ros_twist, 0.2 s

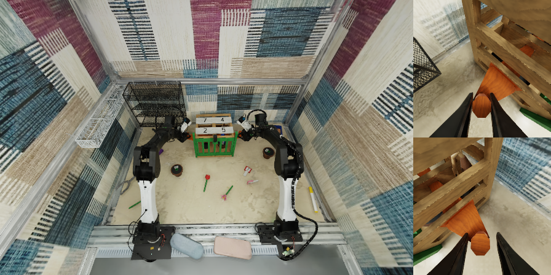R 563 -186 93, 49 52 -70, 72 -70 -2, 47. L 561 172 94, 49 -51 -70, -70 -71 3, 28. Camera -124 30 897, 64 1 -77, -1 -100 -2

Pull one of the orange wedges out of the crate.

right_twist: {linear: {x: 0.000, y: 0.000, z: 0.000}, angular: {x: 0.00, y: 0.00, z: 0.00}}
right_gripper: {position: 0.046}
left_twist: {linear: {x: -0.001, y: 0.000, z: -0.002}, angular: {x: 0.00, y: -0.01, z: 0.00}}
left_gripper: {position: 0.023}
